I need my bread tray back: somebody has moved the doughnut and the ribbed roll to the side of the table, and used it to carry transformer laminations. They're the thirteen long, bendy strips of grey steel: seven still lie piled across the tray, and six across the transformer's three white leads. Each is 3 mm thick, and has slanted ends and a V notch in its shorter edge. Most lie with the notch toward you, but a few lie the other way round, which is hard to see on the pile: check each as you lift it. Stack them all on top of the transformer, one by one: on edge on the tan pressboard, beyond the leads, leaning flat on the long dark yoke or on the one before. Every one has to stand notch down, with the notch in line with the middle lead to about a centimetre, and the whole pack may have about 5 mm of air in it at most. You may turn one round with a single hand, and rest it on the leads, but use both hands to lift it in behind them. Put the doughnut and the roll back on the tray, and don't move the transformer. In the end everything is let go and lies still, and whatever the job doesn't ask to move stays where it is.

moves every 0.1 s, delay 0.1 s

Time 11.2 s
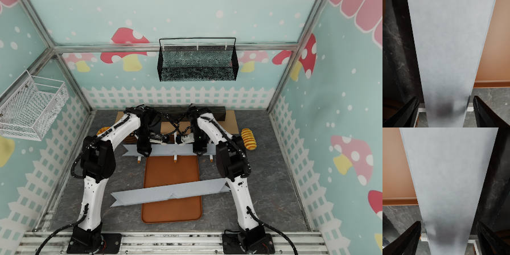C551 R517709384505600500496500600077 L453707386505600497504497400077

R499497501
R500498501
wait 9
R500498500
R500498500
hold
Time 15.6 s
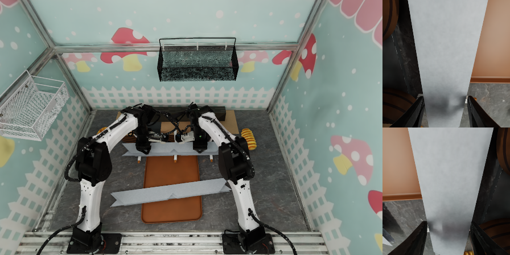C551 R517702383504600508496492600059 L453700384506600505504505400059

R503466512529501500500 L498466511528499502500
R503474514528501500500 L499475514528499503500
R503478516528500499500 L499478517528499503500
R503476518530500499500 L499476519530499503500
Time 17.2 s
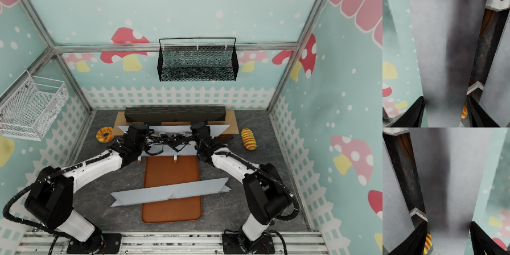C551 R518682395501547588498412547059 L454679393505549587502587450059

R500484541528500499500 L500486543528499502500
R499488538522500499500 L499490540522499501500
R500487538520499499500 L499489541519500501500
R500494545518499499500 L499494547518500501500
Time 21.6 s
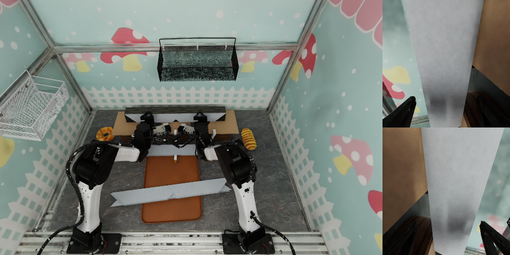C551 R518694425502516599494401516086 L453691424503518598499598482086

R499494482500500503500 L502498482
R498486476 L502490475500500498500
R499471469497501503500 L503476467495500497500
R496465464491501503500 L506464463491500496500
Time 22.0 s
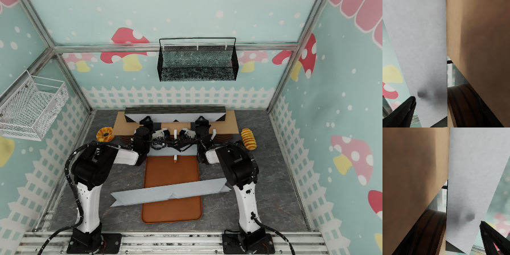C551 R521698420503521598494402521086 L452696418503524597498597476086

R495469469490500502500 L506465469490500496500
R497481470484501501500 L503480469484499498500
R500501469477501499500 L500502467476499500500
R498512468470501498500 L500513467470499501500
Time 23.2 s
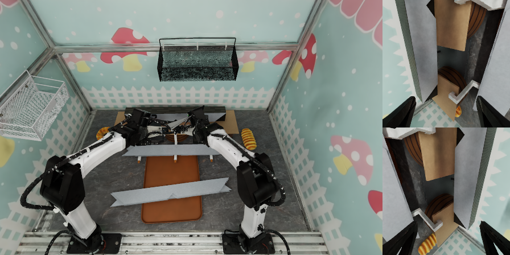C551 R516682398502572570499430572086 L454680397505574567504567426086

R501527468464499497500 L496528469463500502500
R502524469466499497500 L496528469465500502500
R504522471469499497500 L497524470468500501500
R505520474472499497500 L497520471472501501500
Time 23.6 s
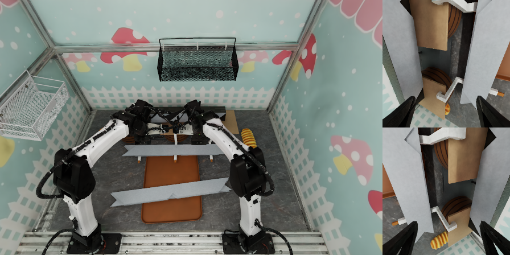C551 R515685393503588548497452588086 L454683393505589545504545411086

R504519474473499497500 L497518474474501501500
R504518475474499498500 L498517475475501501500
R503518476474500498500 L498517477474501501500
R504515477479500498500 L497515479479500501500
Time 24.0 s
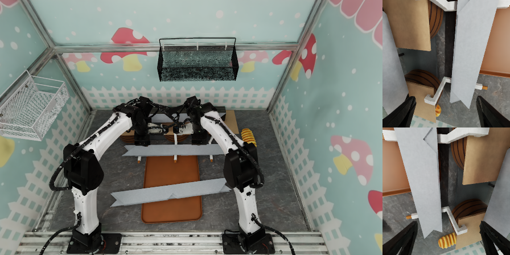C551 R515688390503595530496470595086 L454686390505596527504527404086

R504513479484500498500 L497512480484501501500
R504510480488499498500 L497510480488501501500
R502507485491499498500 L499507485492501501500
R502506488493499499500 L499506488493501501500
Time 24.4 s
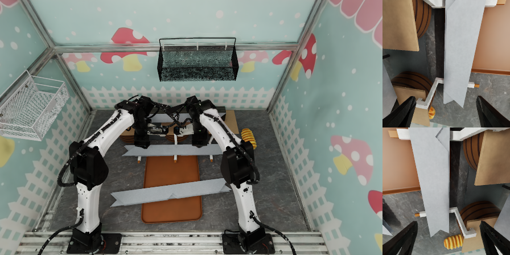C551 R516689387504598520497480598086 L453688388505598517504517402086

R501506490493499499500 L499506489494501501500
R501506492494499499500 L499505491494501501500
R500505495496499499500 L500505494496501500500
R501504496 L501504497
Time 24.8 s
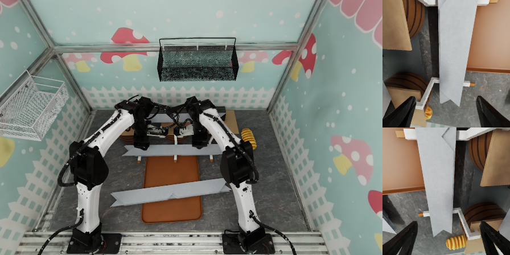C551 R516690385504599516496484599086 L453689386505599513504513401086

R501501498
hold
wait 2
R492502499501500500491 L485501499500500500491
R484503499502500500491 L470501497501500500491
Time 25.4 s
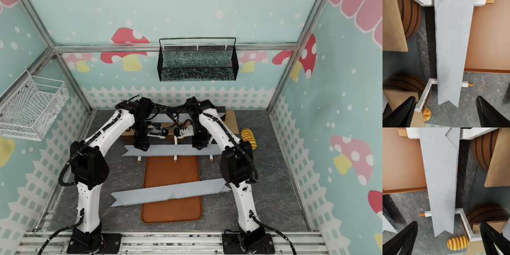C551 R516691385504599515496485599083 L453690385505599511503511401083

R477505499504500500495 L457500495501500501495
R481505499503500500500 L467490498504501500500
R480509500 L470480502508502498500
R482513501 L469480501509503498500
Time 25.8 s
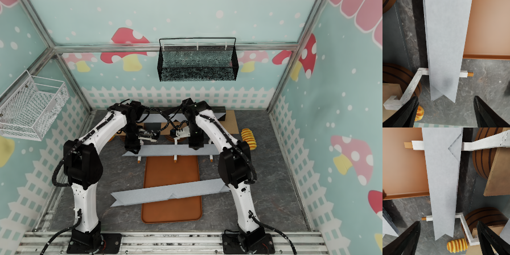C551 R511691383503599516495484599078 L441694383503600506506506400078

R479516502500502498500 L462485496507503498500
R483513502 L470486499506502499500
R484513502498502499500 L469487500506502499500
R488512502496502499500 L469488499506503499500
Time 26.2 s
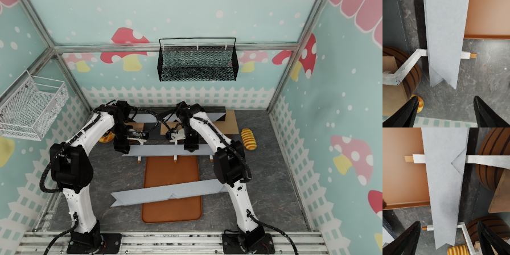C551 R506696383504599514494486599078 L429693383504600508506508401078

R487514502493502500500 L463489495506503499500
R490512498494501500500 L471487498506502499500
R494515494492501499500 L470486499507503499500
R497516493492501499500 L469487499506504499500
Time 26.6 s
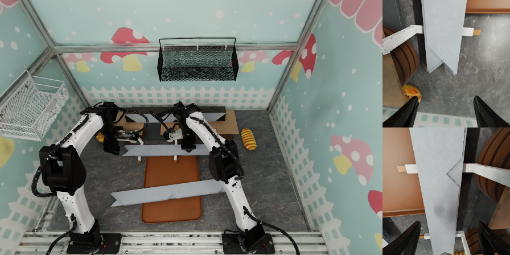C551 R503700385504599510495491599078 L418693381504600509506508401078

R496517497493501500500 L466489496506504499500
R498516496494501500500 L471488497506502500500
R498511496496501500500 L475488497506502500500
R497506497 L481488498505503500500
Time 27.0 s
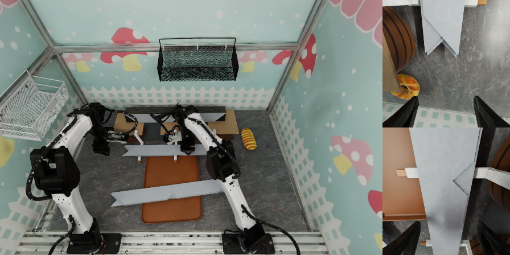C551 R502705384505600503495497600078 L408693380505599510506509401078

R497506498 L483488498505503500500
R498507498 L484489497505502500500
R498508498498501500500 L486489497505502500500
R498507499 L490489498505502500500
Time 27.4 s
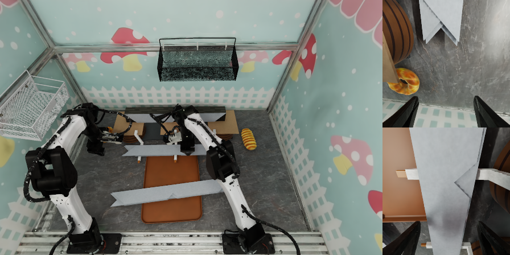C551 R502706384505600502495498600078 L402693380505599510504510401078

R498506499 L491488498505502500500
R498506499 L492488498505501500500
R498506500 L492489498504501500500
R498506499 L492489498504501500500
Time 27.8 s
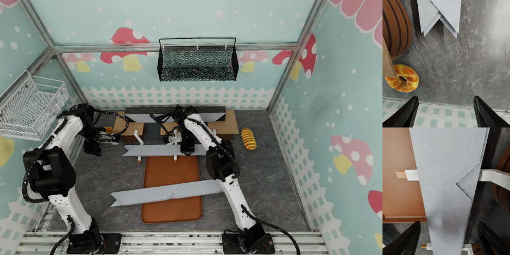C551 R502706384505600502495498600078 L399693379505599510503510401078

R498506499 L495489498504501500500
R498506499 L497489499504501500500
R498506499 L499489499504501500500
R499506499 L500488499504500500500
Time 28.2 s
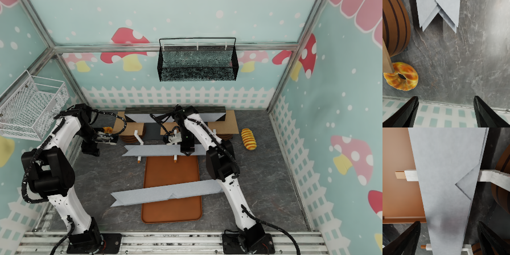C551 R502707384504600502495498600078 L397693379505599511502510401078

R499506499 L500489499504500500500
R499505499 L500489499504500500500
R499503499 L500490499504500500500
L500493499
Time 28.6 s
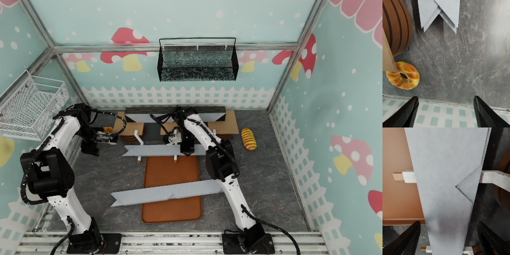C551 R502708384505600501496499600078 L397691379505599513502513401078

L500498500
hold
L500502501
hold
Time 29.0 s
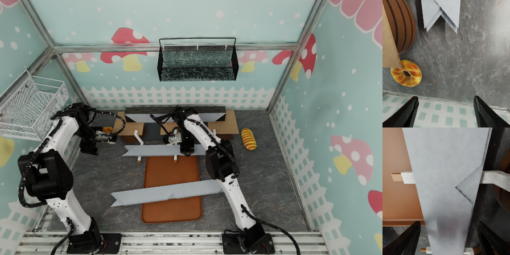C551 R502708384505600501496499600078 L397690379505599515502514401078

hold
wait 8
R500499500500500500476
R500499500500500500476
R500499500500500500488
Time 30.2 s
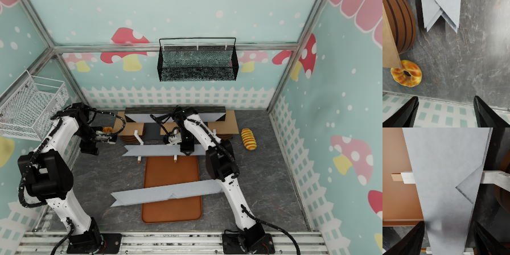C551 R502708384505600501496499600063 L397690379505599515502515401078

R500499500500499500495
R500499500500500500495
R500499500500500500495
R500499500500500500505
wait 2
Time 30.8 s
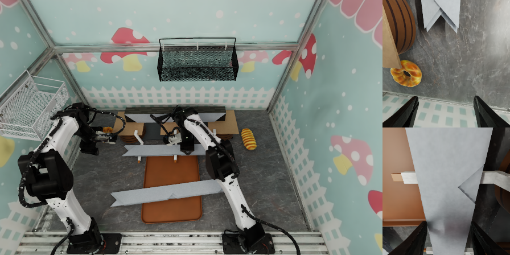C551 R502708384505600501496499600059 L397690379505599514502514401078

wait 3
R501481500504499500500
R501463500509499500500
R507447497512500500500
R512432495516500500500
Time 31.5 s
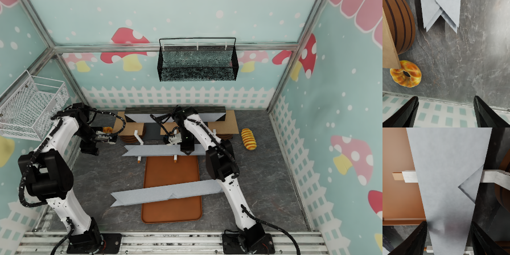C551 R502707384505600502496498600059 L397690379506599514502514401078

R518427491517501501500
R520431489516502501500
R521444489514508501500
R522453491512514501500
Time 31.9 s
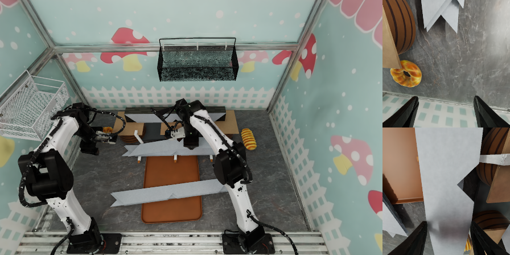C551 R507687380504599515497486599059 L397690379505599514502514401078

R517470495508523503500
R510482500506529505500
R505490502504539507500
R504493503504547509500
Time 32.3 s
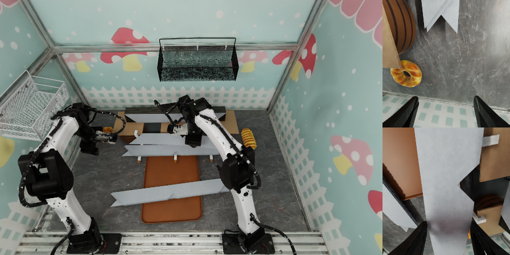C551 R510679376505598518516481597059 L397690379505599514502514401078

R504493503504555511500
R503493504504560513500
R503493504504564513500
R502492504505566514500
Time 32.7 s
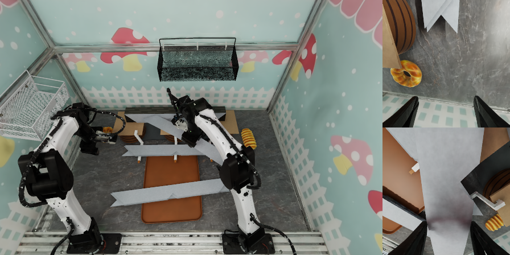C551 R508680375505599514560486579059 L397690379505599514502514401078

R504490514508573514500
R510488526512582513500
R516487536515591513506
R519486545518601512500
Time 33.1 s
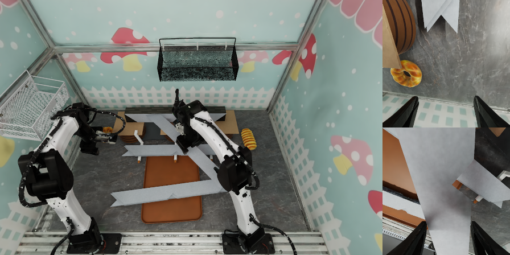C551 R503680365502600500582499557061 L397690379505599514502514401078

R521486551519613512506
R521486555520625513500
R518486545517624515506
R505487522511612518500
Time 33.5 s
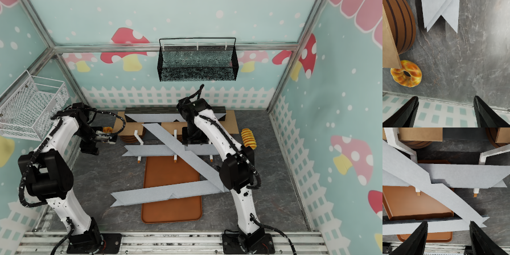C551 R507680375502600507600499494056 L397690379505599514502514401078

R497488512509599518506
R500500500500500500506
R500500500500500500500
R500499501500492499506
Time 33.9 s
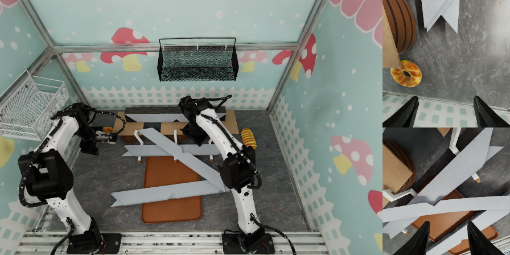C551 R508680378500600509579506439051 L397690379505599514502514401078

R499499503
R499499505503502500500
R499500505503501500500
R500500506503501500500
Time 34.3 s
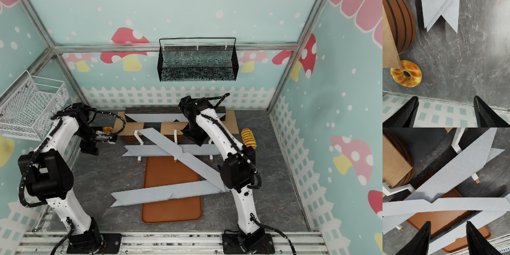C551 R508680377500600508582505442048 L397690379505599514502514401078

R500500505503487498537
R500500505502473496537
R500500504502454494519
R500500504502441492500
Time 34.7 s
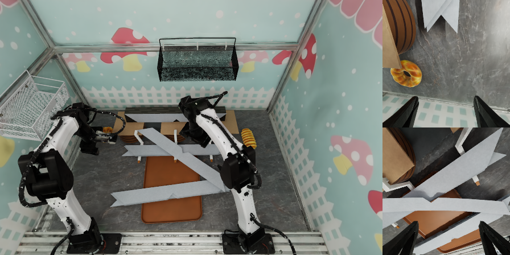C551 R507680377500600508588504453084 L397690379505599514502514401078

R500500504502433492500
R499500503502429492500
R495508499504440492500
R491515496506453493500
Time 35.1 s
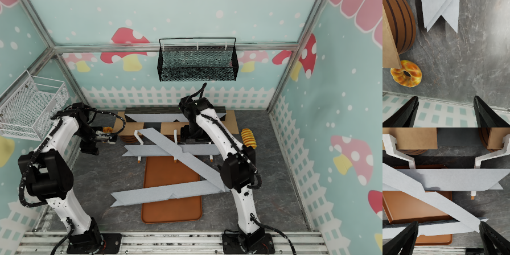C551 R508680375502600508599497511084 L397690379505599514502514401078

R488519493508463493500
R484511496512468495500
R482505499514470497500
R484504501515472497500
